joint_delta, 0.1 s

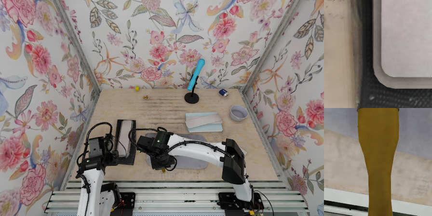R joints 71 119 105 -77 0 57, 132 70 110, -1 -2 -100, 23 -97 1, 17. L joints 14 41 30 -50 6 11, 188 330 93, 49 1 -87, 2 -100 0, 39. Camera -124 67 863, 64 1 -77, 0 -100 -1

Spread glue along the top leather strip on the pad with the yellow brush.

R500503455547500500496 L500500500500500500499
